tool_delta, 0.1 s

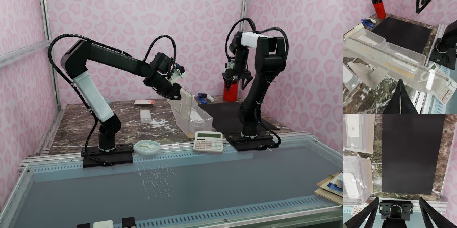R 305 326 1336, -6 97 22, 96 0 28, 80. L 33 340 1209, 59 62 52, 66 1 -76, 0. Camera 520, 0 32 95, 100 0 0

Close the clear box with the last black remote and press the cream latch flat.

R500500500500500500500 L522512522500489499500
